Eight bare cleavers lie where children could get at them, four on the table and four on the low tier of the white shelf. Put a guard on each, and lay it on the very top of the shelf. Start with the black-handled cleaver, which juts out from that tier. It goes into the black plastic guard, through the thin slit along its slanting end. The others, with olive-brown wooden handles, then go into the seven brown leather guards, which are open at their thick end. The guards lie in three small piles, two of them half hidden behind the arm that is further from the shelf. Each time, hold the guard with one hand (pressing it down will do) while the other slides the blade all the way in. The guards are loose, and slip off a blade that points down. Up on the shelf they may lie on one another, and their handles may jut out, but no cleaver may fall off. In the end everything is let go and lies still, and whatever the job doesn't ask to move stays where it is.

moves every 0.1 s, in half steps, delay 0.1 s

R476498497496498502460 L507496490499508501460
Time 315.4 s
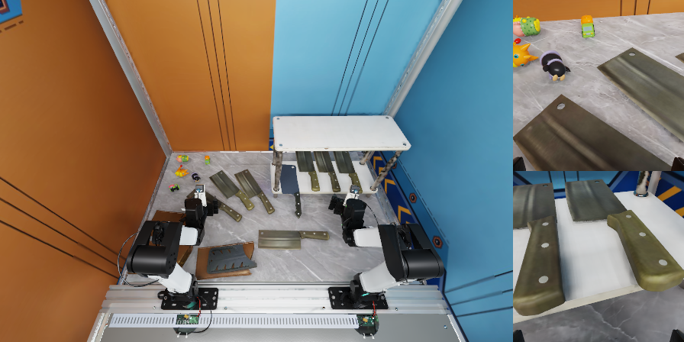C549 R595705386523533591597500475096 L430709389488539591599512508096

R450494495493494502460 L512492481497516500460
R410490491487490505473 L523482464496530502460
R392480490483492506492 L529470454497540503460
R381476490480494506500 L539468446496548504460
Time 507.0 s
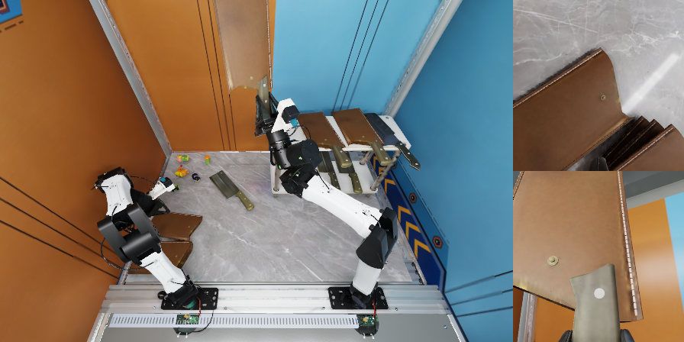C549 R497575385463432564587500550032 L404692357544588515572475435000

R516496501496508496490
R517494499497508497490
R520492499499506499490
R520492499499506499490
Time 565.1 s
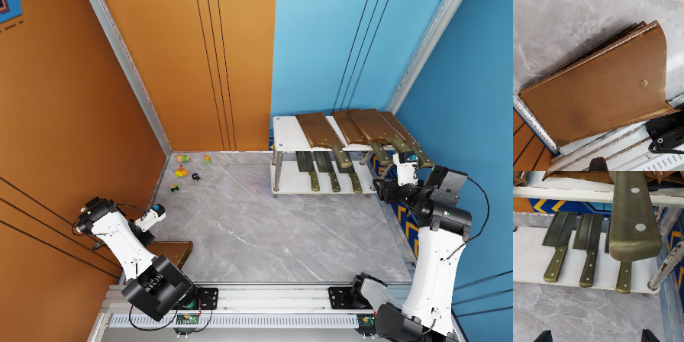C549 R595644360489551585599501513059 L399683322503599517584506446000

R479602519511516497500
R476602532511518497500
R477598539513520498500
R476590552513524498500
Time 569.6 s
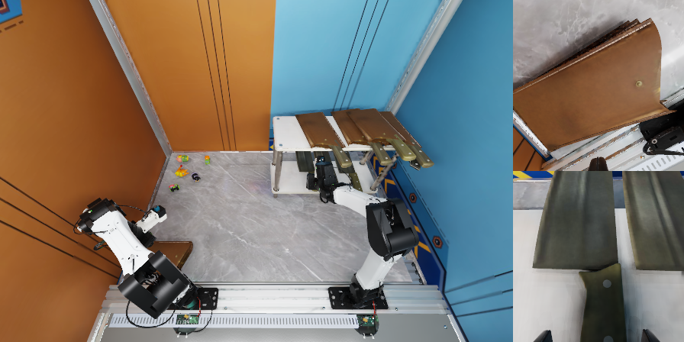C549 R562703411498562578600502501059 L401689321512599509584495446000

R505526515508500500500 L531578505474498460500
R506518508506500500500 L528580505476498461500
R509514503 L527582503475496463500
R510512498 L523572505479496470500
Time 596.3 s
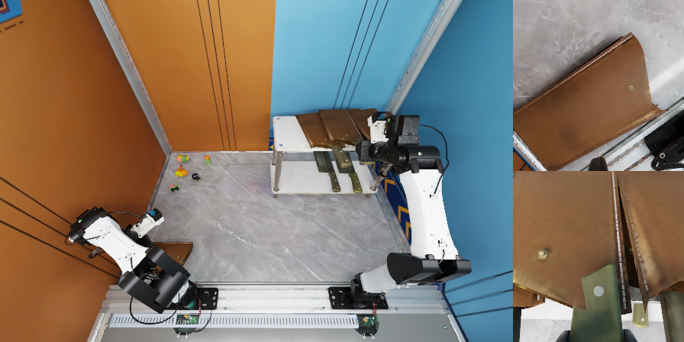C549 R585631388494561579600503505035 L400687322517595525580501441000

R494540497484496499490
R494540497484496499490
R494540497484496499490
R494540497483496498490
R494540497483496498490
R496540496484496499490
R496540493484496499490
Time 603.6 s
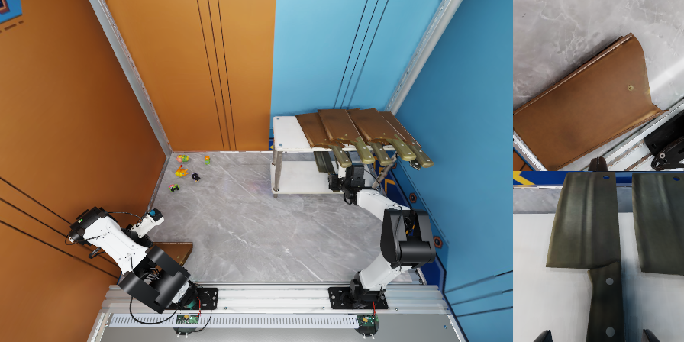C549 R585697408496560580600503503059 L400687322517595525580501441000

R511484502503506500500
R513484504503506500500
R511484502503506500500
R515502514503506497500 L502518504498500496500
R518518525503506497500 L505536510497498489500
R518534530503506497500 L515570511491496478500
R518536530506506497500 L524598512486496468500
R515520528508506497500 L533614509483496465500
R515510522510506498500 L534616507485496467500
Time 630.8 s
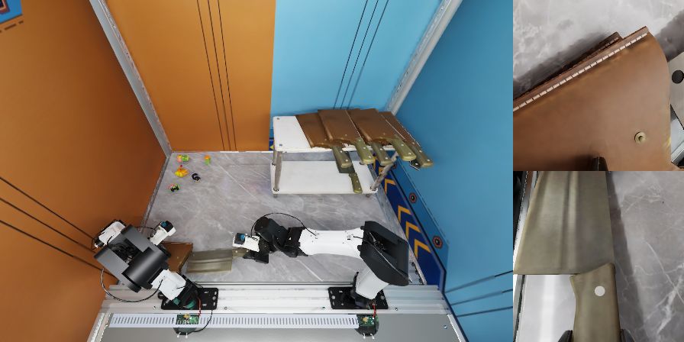C549 R481708324427569499502504600032 L407717322542590512579471445000

R529500483506510511490 L511540480489506500500
R508498488509514514490 L511540480489506500500
R487494499509516517490 L511540480489506500500
R464488510508514515490 L511540480489506500500
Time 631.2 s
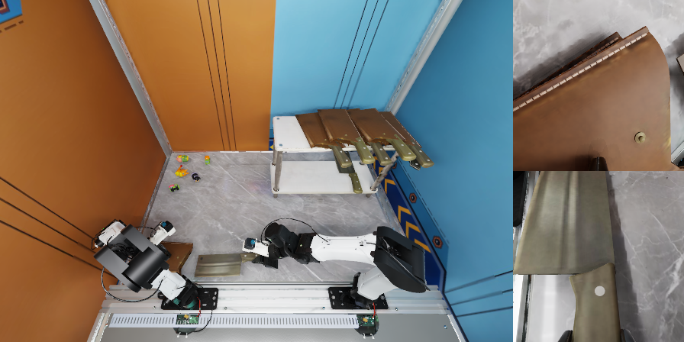C549 R488710320427568501505504600032 L407717322542590512579471445000

R453486519509512514490 L511540480489506500500
R458486521506510511490 L511540480489506500500
R465492520506508508490 L511540480489506500500
R470488518506508508490 L511540480489506500500
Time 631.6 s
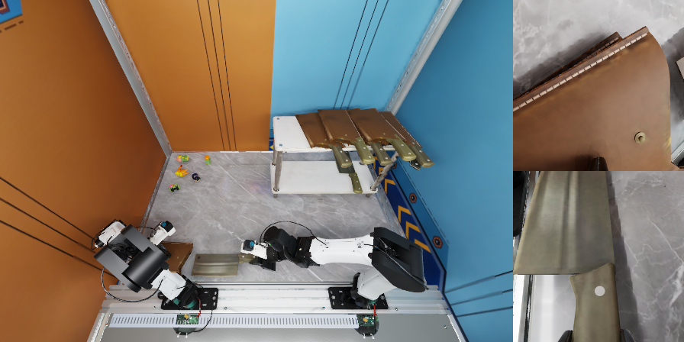C549 R486710320425567503507503600032 L407717322542590512579471445000

R470484518506508508490 L511540480489506500500
R471486517506508508490 L511540480489506500500
R471486517506506508490 L511540480487506502500
R471486517506506508490 L511540480487506502500
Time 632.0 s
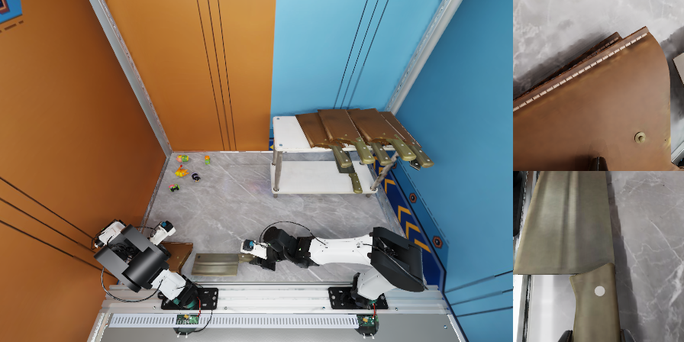C549 R485710320425566504508503600032 L407717322542590512579471445000

R472486518506506508490 L511540480489506500500
R472486518506506508490 L511540480489506500500
R474486517504506507490 L511540480489506500500
R474488517504506507490 L511540480489506500500
R474488517504506507490 L511540480489506500500
R474488517504506507490 L511540480489506500500
R474488517504506507490 L511540480489506500500
R474488517504506507490 L511540480489506500500
R475486515504506507490 L511540480489506500500
R482488511504504507490 L511540480487506502500
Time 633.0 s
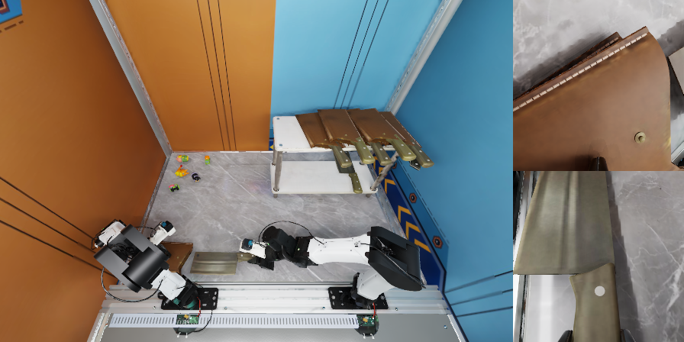C549 R483710321424565506509502600032 L407717322542590512579471445000

R489490506504502504490 L511540480487506502500
R493496502 L511540480489506500500
R496498502 L511540480489506500500
R496498502 L511540480489506500500
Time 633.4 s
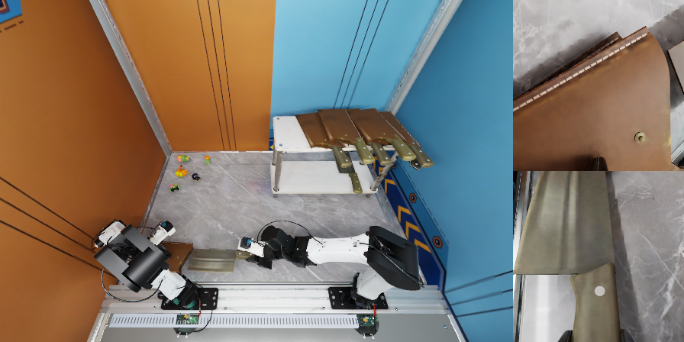C549 R482709322423564507510501600032 L407717322542590512579471445000

R496498502 L511540480489506500500
R496498502 L511540480489506500500
R496498502 L511540480489506500500
L511540480489506500500
L511540480489506500500
L511540480489506500500
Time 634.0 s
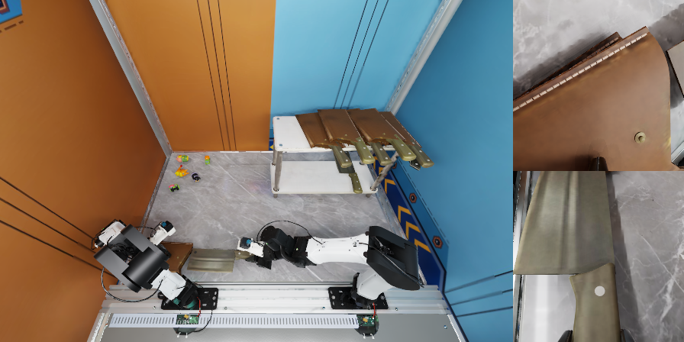C549 R482709322423564507510501599032 L407717322542590512579471445000

L511540480487506502500
L511540480487506502500
R496502504501502499490 L511540480489506500500
R489502509504506498490 L511540480489506500500
R485502508 L511540480489506500500
R482504505 L511540480489506500500
R482502505 L511540480489506500500
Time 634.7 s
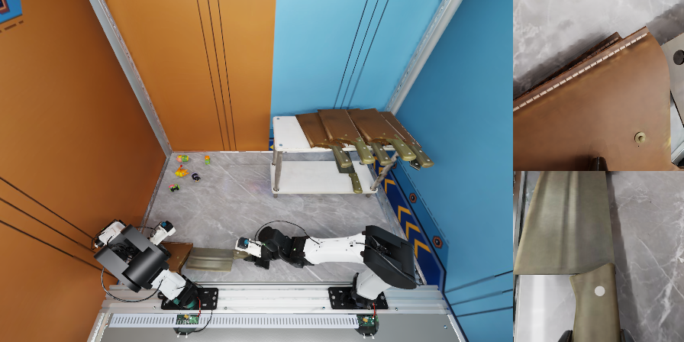C549 R480709323424564510511499599032 L407717322542590512579471445000

R480502506 L511540480489506500500
R480500506 L511540480489506500500
R479498505 L511540480489506500500
R480498504 L511540480489506500500
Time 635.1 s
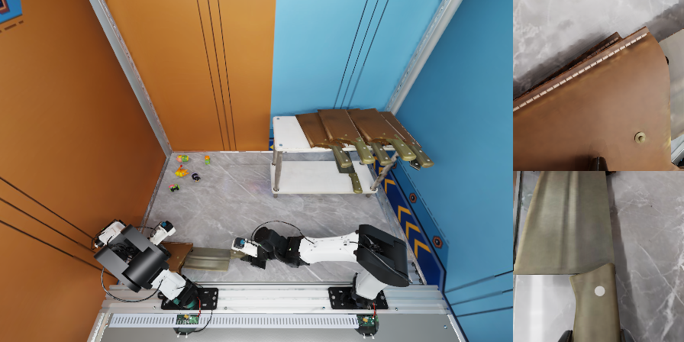C549 R476710323424565510512498599032 L407717322542590512579471445000

R480500504 L511540480489506500500
R482504502 L511540480487506502500
R482506505 L511540480487506502500
R483506503499500499490 L511540480489506500500
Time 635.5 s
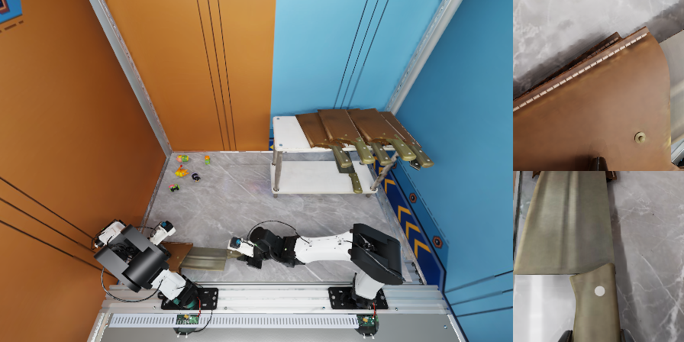C549 R473710323424565510512498599032 L407717322542590512579471445000

R482502505 L511540480489506500500
R487502502 L511540480489506500500
R496502499 L511540480489506500500
R503506497 L511540480489506500500
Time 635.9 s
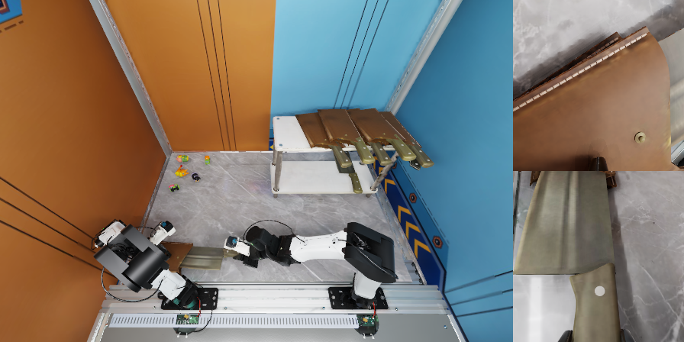C549 R470710324424564510512498599032 L407717322542590512579471445000

R504506498 L511540480489506500500
R506506500 L511540480489506500500
R506506500 L511540480489506500500
R506506500 L511540480489506500500
R506506500 L511540480489506500500
R506506500 L511540480487506502500
R506506500 L511540480487506502500
R506506500 L511540480489506500500
R506506500 L511540480489506500500
R506506500 L511540480489506500500
R504506501 L511540480489506500500
R503504500 L511540480489506500500
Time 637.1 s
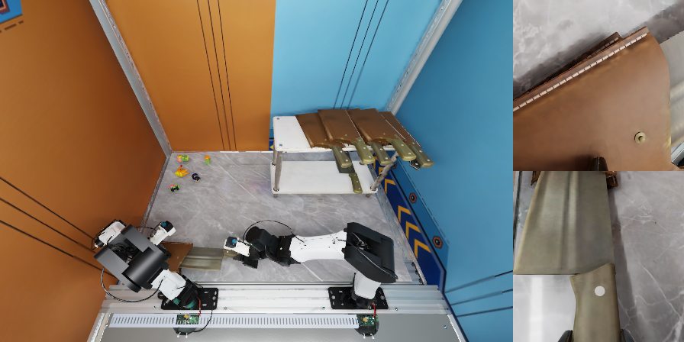C549 R470710324424564510512499599032 L407717322542590512579471445000

R503504500 L511540480489506500500
L511540480489506500500
L511540480489506500500
L511540480489506500500
R490504499497500500490 L511540480489506500500
R480508498496500499490 L511540480487506502500
R466508498 L509540478487506502500
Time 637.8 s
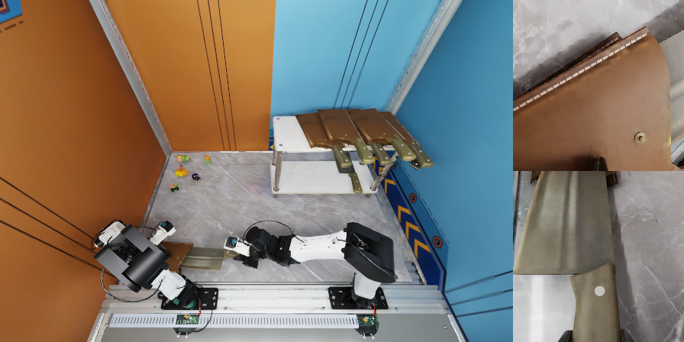C549 R469711324424564510512499599032 L407717322542590512579471445000

R459512497494498497490 L511540480489506500500
R446514496494498497490 L511540480489506500500
R435516497496496496490 L511540480489506500500
R423516497496496496490 L511540480489506500500
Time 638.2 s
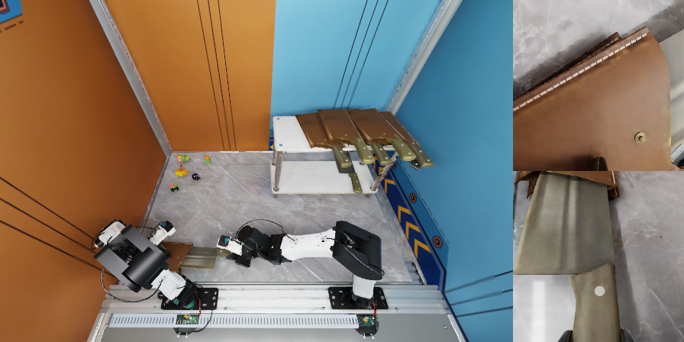C549 R460712325424564508512501599032 L407717322542590512579471446000

R419516499 L511540480489506500500
R421514500497498497490 L511540480489506500500
R424514500 L511540480489506500500
R431512501500500500490 L511540480489506500500
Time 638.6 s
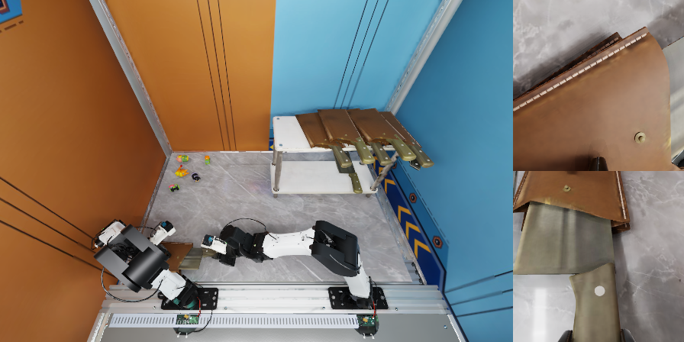C549 R446714326423564506510502599032 L407717322542590512579471446000

R438512502501500501490 L511540480489506500500
R452512502 L511540480489506500500
R463512501 L511540480487506502500
R475512501 L509540478487506502500
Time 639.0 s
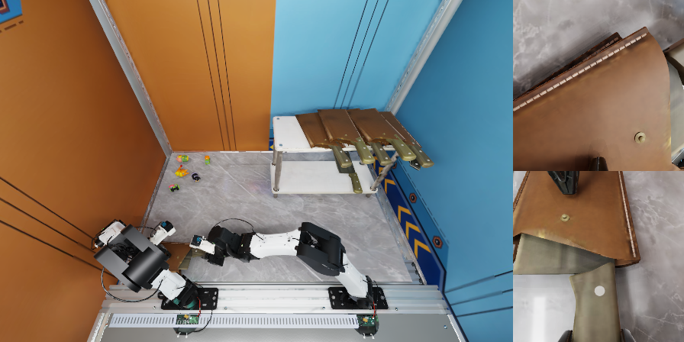C549 R437716326422563507510502599032 L407717322542590512579471446000

R482514499 L511540480489506500500
R489514498498500493490 L511540480489506500500
R493516496498500490490 L511540480489506500500
R493504496498500487490 L511540480489506500500
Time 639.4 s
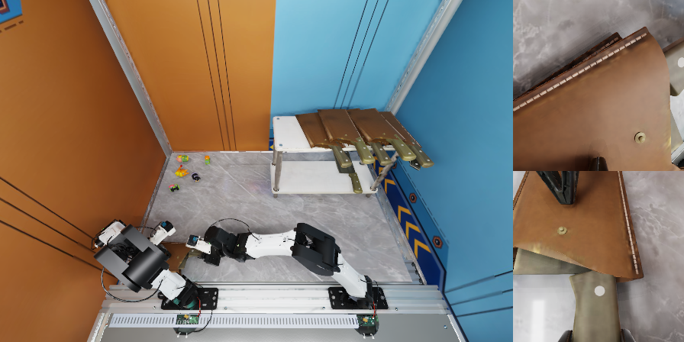C549 R433716327422563507510502599032 L407717322542590512579471446000

R493494496498500487490 L511540480489506500500
R489490498500500489490 L511540480489506500500
R484490496500500494490 L511540480489506500500
R480494498 L511540480489506500500
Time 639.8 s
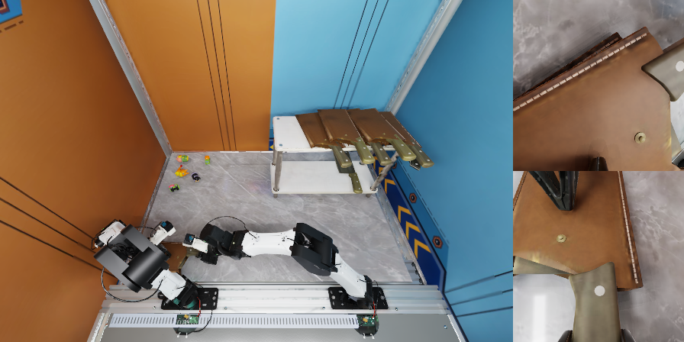C549 R433715327426567506510502599032 L407717322542590512579471446000

R474498498502500504490 L511540480489506500500
R469500498503500508490 L511540480489506500500
R463500499503500511490 L511540480487506502500
R463498499503500511490 L509540478487506502500
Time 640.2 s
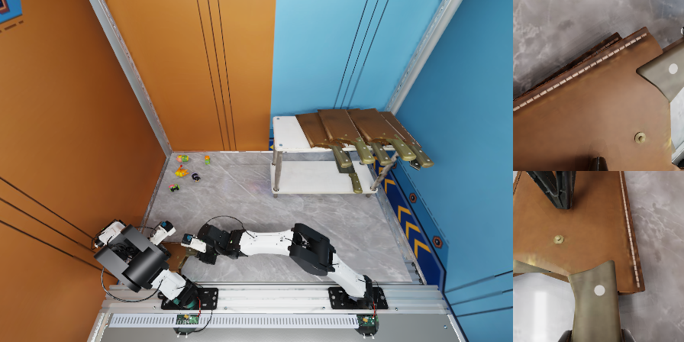C549 R430717327426567506510502599032 L407717322542590512579471446000

R467496500503500508490 L511540480489506500500
R476494499502500507490 L511540480489506500500
R479494499502500507490 L511540480489506500500
R483494498502500507490 L511540480489506500500
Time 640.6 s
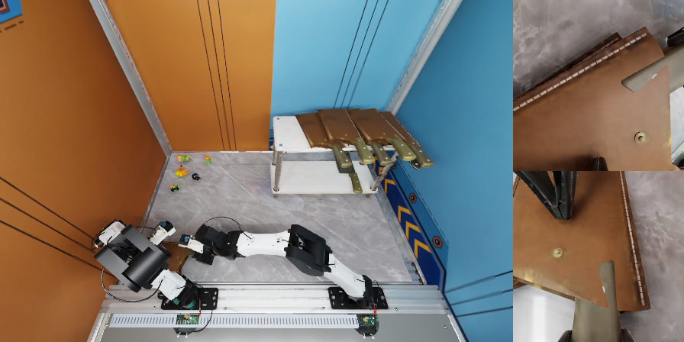C549 R428717327426567506510502599032 L407717322542590512579471446000

R484494499502500507490 L511540480489506500500
R486494498502498507490 L511540480489506500500
R486494498502498507490 L511540480489506500500
R486494498503498506490 L511540480489506500500
R486494498503500506490 L511540480489506500500
R486494498503500506490 L509540478487506502500
R486494498502498507490 L509540478487506502500
R486494498502498507490 L511540480489506500500
R486494498502498507490 L511540480489506500500
R486494498502498507490 L511540480489506500500
R486494498502498507490 L511540480489506500500
R486494498502498507490 L511540480489506500500
R486494498502498507490 L511540480489506500500
R486494498503498506490 L511540480489506500500
R487494499 L511540480489506500500
R489494498 L511540480487506502500
R494494500502500504490 L504512490494504500500
R501496501501500501490 L500484500500500500500
R501496501 L493464499500500503500
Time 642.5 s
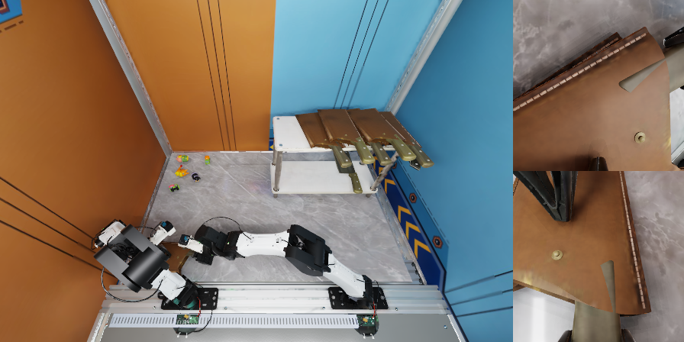C549 R428717327425566507511502599032 L407717322542590512579471446000

R501496501 L487446496
L484418494503502508500
L485398486505502510500
R499480504500500511490 L492400485505504513500
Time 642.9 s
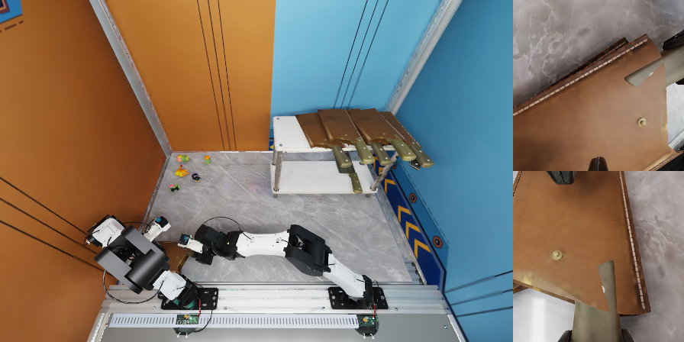C549 R428717327425566507511502599032 L401706324536592517581479445000

R493460507502502524490 L501410482503504511500
R502444521504508537490 L509434481500504508500
R513422534503514547490 L511450483500504508500
R532408554506522549490 L512470484497504506500
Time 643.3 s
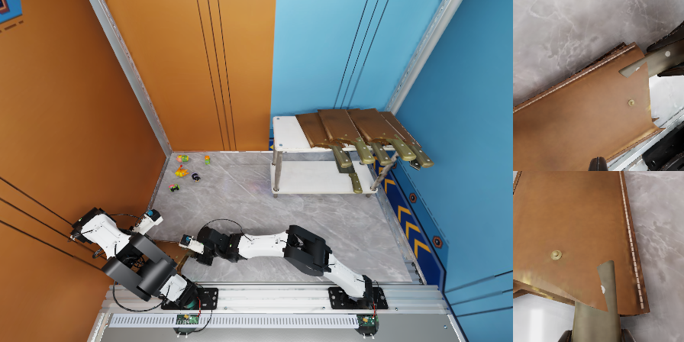C549 R427718327419557508512502599032 L399694324529593522582488444000

R544394579509532552490 L511484485
R556386604513542553490 L508494488
R564374619516548553490 L505498488
R571356618519552553490 L504498490
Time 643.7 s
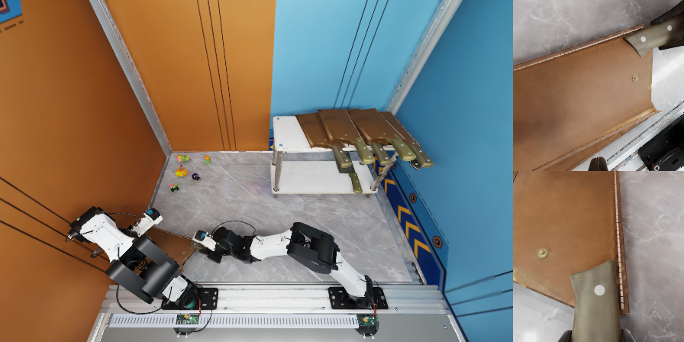C549 R438718337414547521526503597032 L400692324528593522582488444000

R576338609522554553490 L504498490
R585316590523552552490 L505498491
R593302576523552549490 L505498491
R598294559520550543490 L504498493
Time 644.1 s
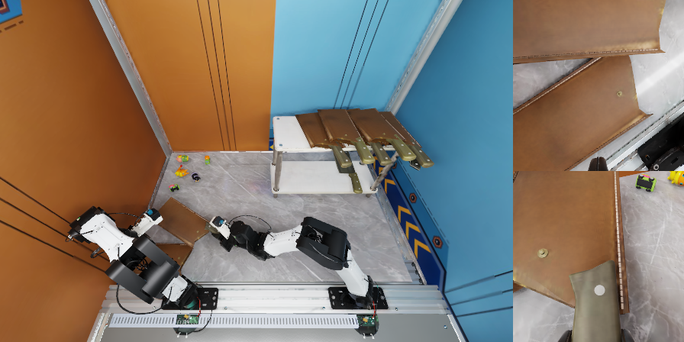C549 R451706350417534544547500588032 L400692323528594521582488444000

R602296549517550538490 L504496493
R609306541514548529490 L504496493
R619326537511548521490 L503496494
R627354536503548511490 L504496496
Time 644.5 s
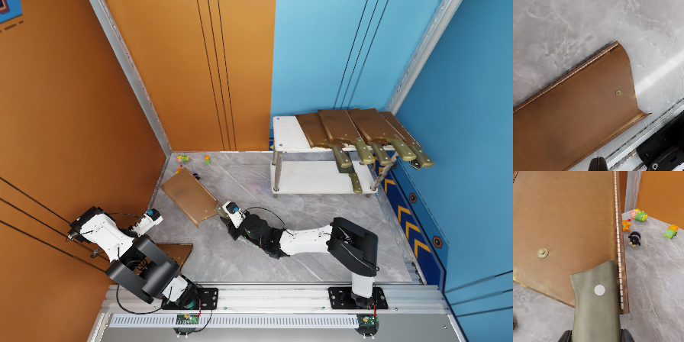C549 R463678355423518561563502578032 L400692323529594521582487444000

R633378536500548503490 L503498494
R639396536496548496490 L503498494
R640404534493548493490 L503498494
R640400534491548492490 L504498496
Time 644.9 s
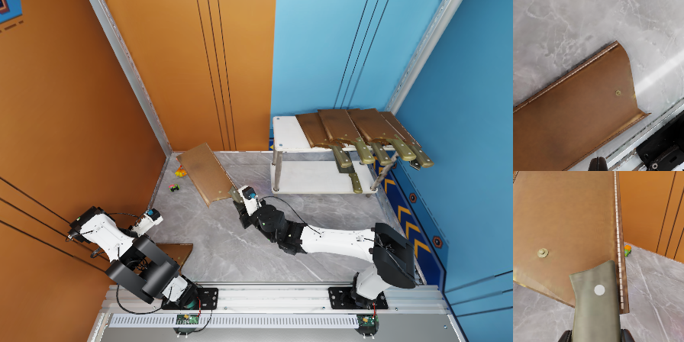C549 R480661359436518575576503565032 L400692323529594521582487444000

R640386537493548493490 L503498494
R644382541491548495490 L503498497
R652384545488550495490 L503498497
R658400551486550492490 L503498497
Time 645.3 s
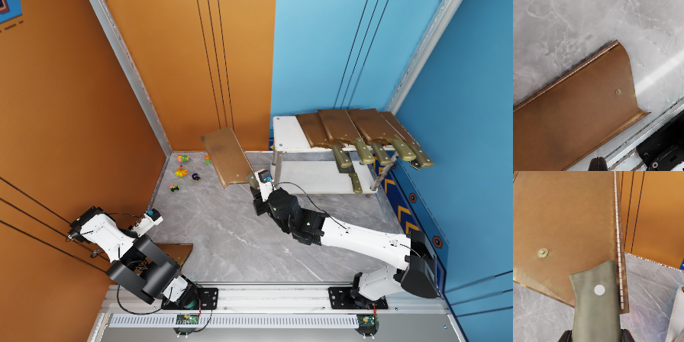C549 R496645365451523584587503549032 L400692323528594520582488444000

R660416554481550488490 L503498497
R663440556474548484490 L503498497
R662456555468548481490 L503498497
R646490554462542479490
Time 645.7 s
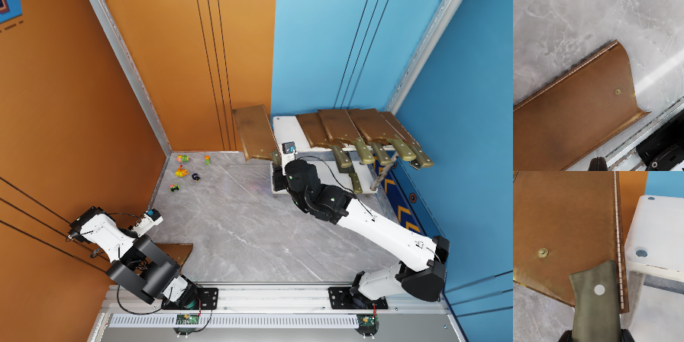C549 R518629376472531591596505528032 L400692323528594520582488444000

R628526551455536478490
R596568532451524476490
R571586517451516479490
R548582498458508483490
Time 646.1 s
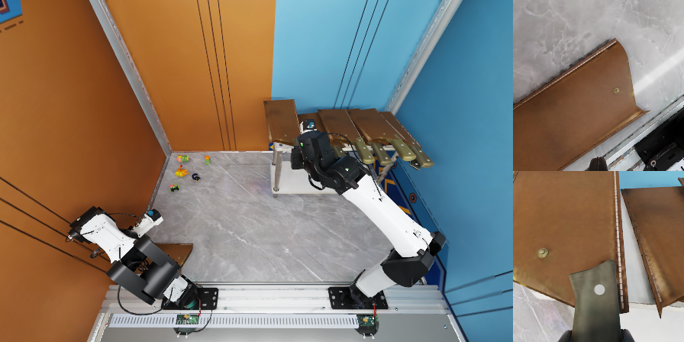C549 R533633387490550586599501511032 L400692322528594520582488444000

R535566489467506488490
R526542489478504491490
R522542491481504488490
R521542495483504486490
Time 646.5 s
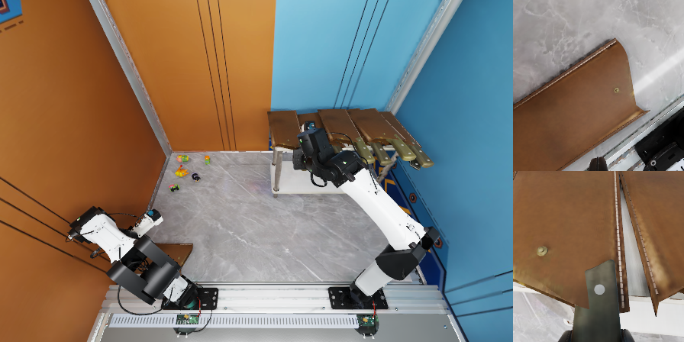C549 R534636387489555583599503511032 L400692322528594520582488443000

R521542501483504486490
R521542501483504486490
R521542498483504486490
R523544496484504485490
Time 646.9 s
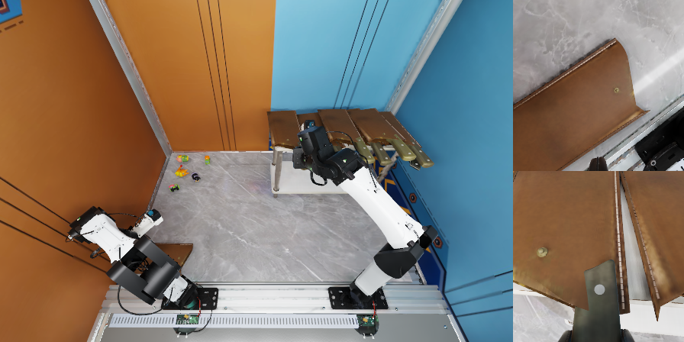C549 R534636388489556582599503511032 L400692322528594520582488443000

R522544494484504485490
R522542494484504485490
R522542494484504485490
R522542494484504485490
R522542494484504485490
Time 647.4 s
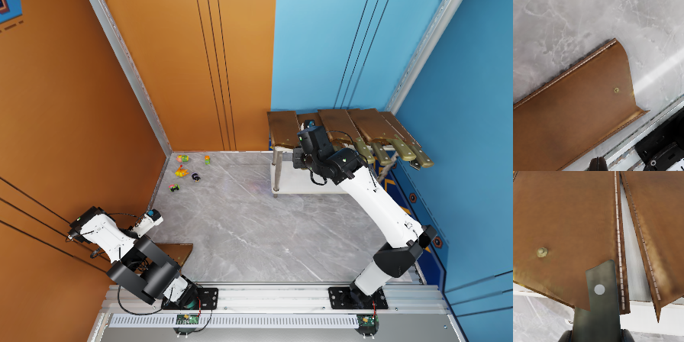C549 R534636388489556582599503511032 L400692322528594520582488443000

R522542494485504486490
R522542494485504486490
R522542494485504486490
R522542494485504486490
R522542494485504486490
R522542494485504486490
R522542494485504486490
R517526488488502489528
R511510483493500493528
R511510483493500493525
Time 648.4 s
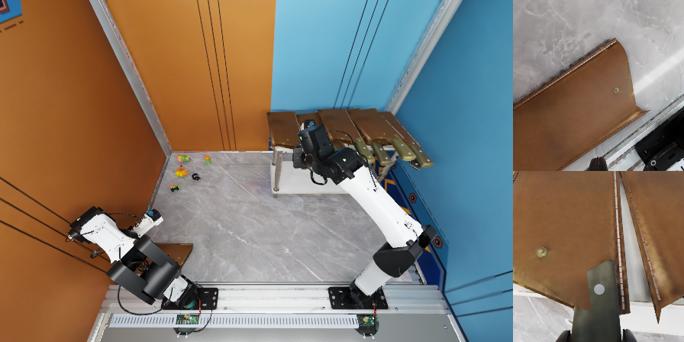C549 R534636389489556582599503511057 L400692322528594520582488443000

R506510481493498493500
R510490468493498493500
R511470456493498493500
R517446423493500493500
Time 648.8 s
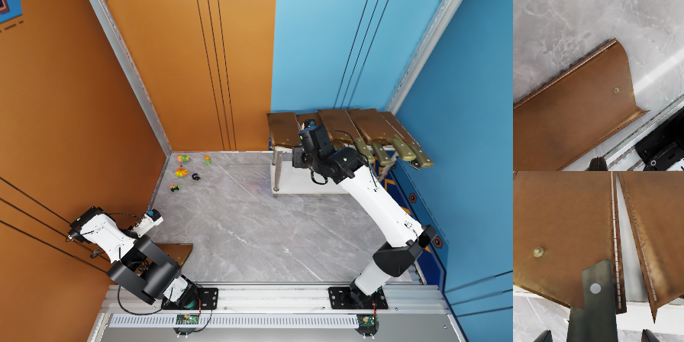C549 R535633388489556582599504511059 L400692322528594520582488443000

R526442396494502492500
R552478382492504488500
R582510380494508483500
R608532390498512485500
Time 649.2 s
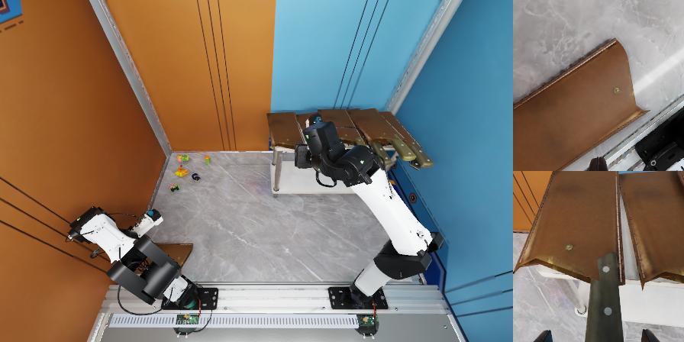C549 R536626375487555583599504513059 L400692322528594520582488443000

R610536405504514487500
R598548430507512490500
R583558452510512493500
R573574472508510494500
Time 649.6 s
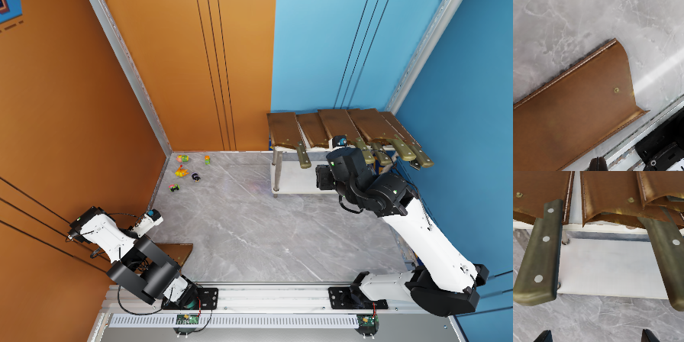C549 R552632361493553584600501508059 L400692322528594520582488443000

R570578483510508493500
R566584493510506493500
R559588498510500495500
R557598506508498497500
